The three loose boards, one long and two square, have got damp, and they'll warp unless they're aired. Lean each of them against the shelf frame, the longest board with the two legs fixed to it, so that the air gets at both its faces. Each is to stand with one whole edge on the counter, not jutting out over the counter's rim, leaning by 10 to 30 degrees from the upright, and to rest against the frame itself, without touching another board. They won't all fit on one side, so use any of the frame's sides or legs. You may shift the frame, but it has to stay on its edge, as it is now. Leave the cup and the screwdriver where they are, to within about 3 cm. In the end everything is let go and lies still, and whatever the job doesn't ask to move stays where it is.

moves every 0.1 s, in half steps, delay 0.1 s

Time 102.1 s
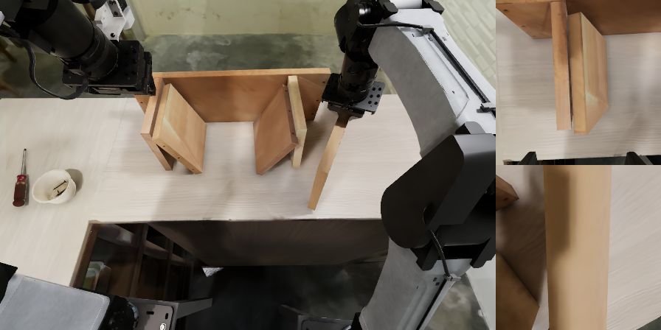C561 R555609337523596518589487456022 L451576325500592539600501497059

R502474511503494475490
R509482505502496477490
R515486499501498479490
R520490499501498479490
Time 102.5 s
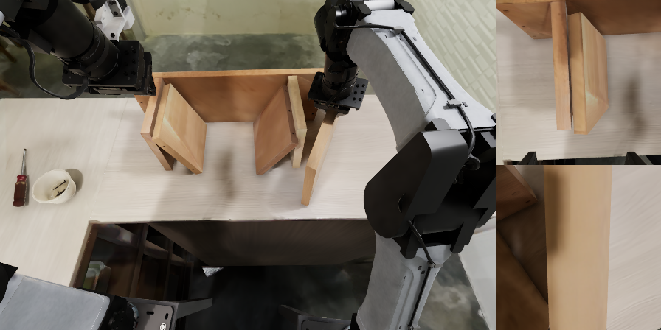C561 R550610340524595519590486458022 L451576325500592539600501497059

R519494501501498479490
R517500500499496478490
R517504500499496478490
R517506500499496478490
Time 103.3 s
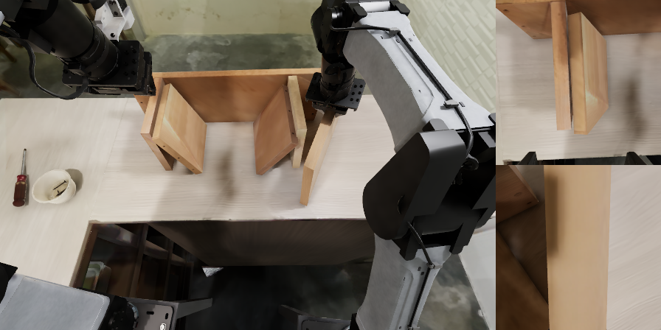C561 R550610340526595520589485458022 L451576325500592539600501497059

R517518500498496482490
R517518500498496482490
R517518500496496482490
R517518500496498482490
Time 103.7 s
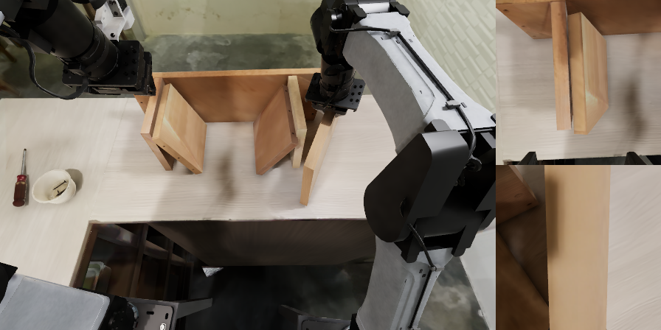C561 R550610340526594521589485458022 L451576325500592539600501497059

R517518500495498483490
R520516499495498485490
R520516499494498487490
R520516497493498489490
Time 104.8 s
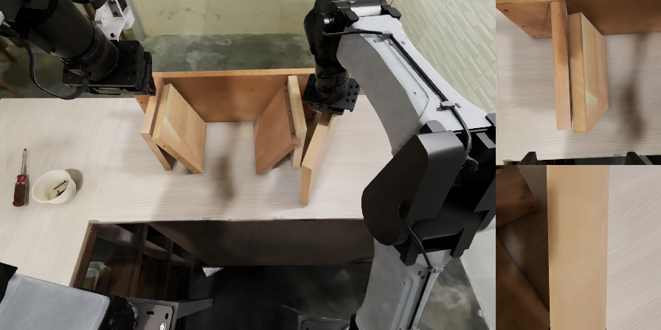C561 R549610341530593523589482458022 L451576325500592539600501497059

R500500500496500499509
R484500490489500507500
R475496487486500508500
R468498484484500509500
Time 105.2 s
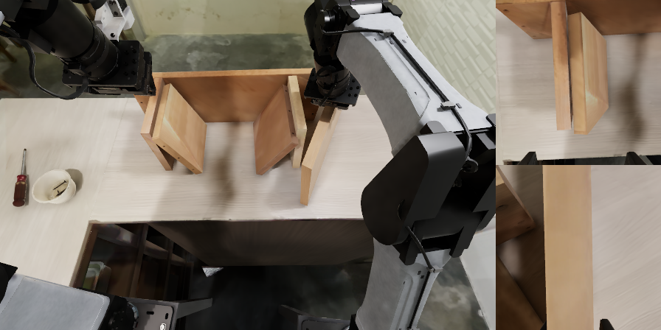C561 R551608344535589528588479457031 L451576325500592539600501497059

R464508472477500511500
R462512465474500512500
R465498457476500513500
R469482450481500512500
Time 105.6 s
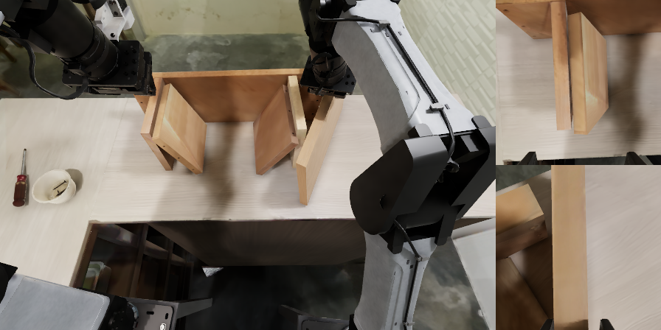C561 R548602348535588532588480457031 L451576325500592539600501497059

R469458440487500512500
R464444431491500512500
R459440419495500513511
R462430412501500513511
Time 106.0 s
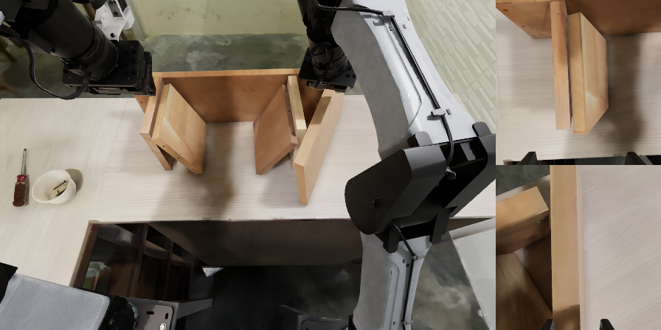C561 R546595346536587534588480456034 L451576325500592539600501497059

R467432409503500514514
R470444414503500514509
R473476441497500514505
R477504459489500513500
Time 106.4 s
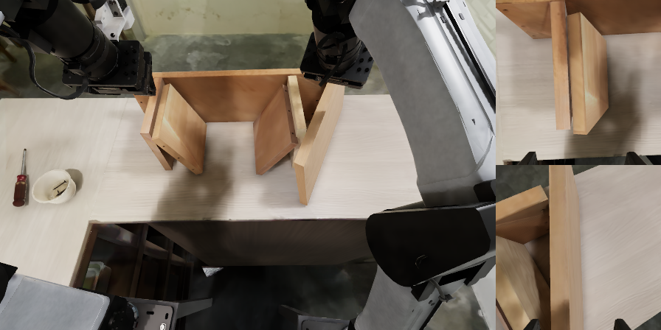C561 R543580336536583543588485455050 L451576325500592539600501497059

R480520473484500513500
R482526474483500513500
R482526474483500513500
R482526474483498513500
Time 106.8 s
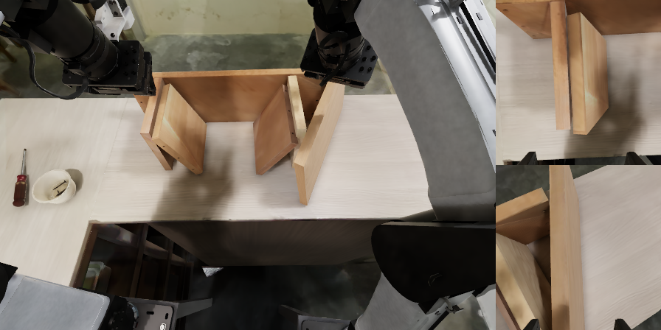C561 R543579335536582544588487454050 L451576325500592539600501497059

R481526476483498511500
R482524480485496512500
R484520486488496508500
R486514491491496507500
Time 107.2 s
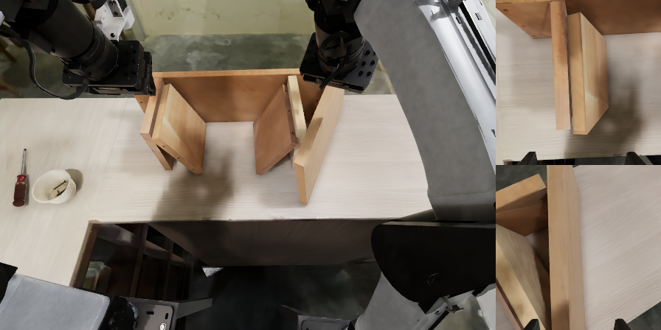C561 R542580333534585541588487454050 L451576325500592539600501497059

R491508495494498504500
R496504499
hold
hold
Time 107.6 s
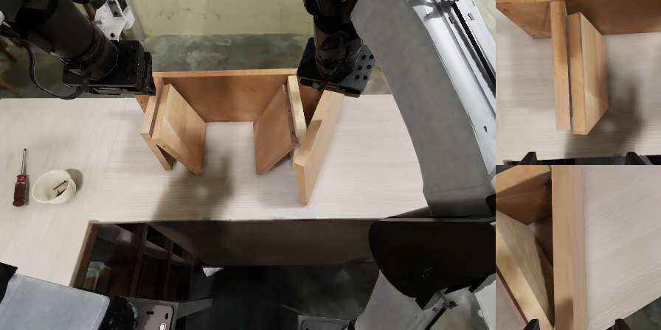C561 R541582331531588537589488455050 L451576325500592539600501497059

R501496503
R501496503
R501496503
hold
hold
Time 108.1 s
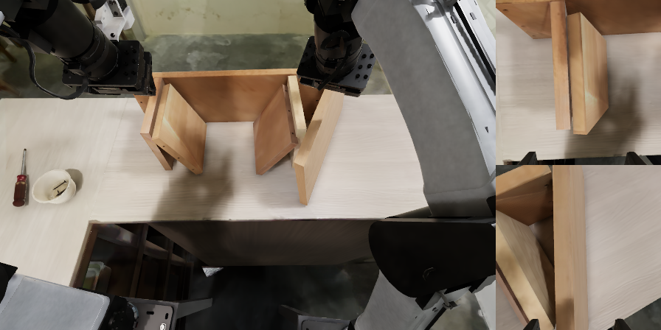C561 R541582331530588538589488455050 L451576325500592539600501497059

hold
hold
hold
hold
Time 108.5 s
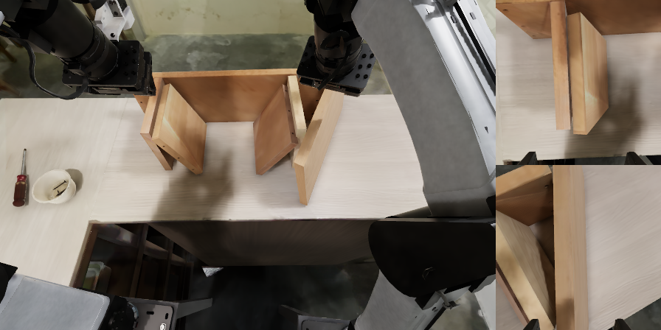C561 R541582332530588538589488455050 L451576325500592539600501497059

hold
hold
hold
hold
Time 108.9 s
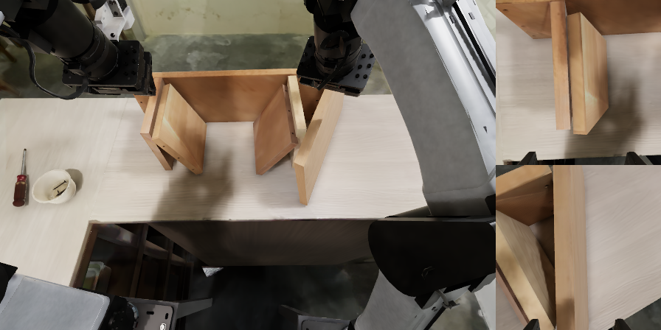C561 R541582332530588538589488455050 L451576325500592539600501497059

hold
hold
hold
hold
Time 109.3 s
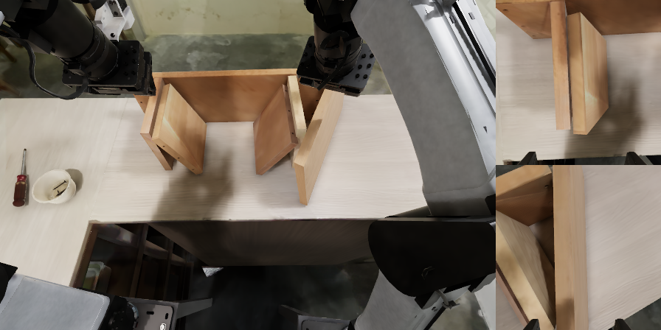C561 R541582332530588538589488455050 L451576325500592539600501497059

done
